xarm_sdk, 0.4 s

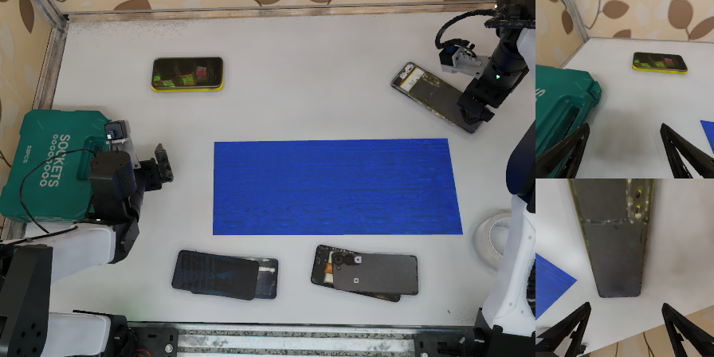R 474 -376 54, 0 -7 -100, 77 -64 5, 95. L 361 313 63, 84 15 -52, 17 -99 -2, 95. Camera -1 -5 847, 36 7 -93, 2 -100 -6
right.set_servo_cartesian([474.1, -376.2, 54.0, 177.2, 2.9, 50.0])
right.set_gripper_position(850)
left.set_servo_cartesian([360.5, 313.2, 63.0, -177.5, -58.8, 7.5])
left.set_gripper_position(850)

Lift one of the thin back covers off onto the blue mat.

right.set_servo_cartesian([463.6, -376.2, 49.6, 179.8, 5.1, 50.5])
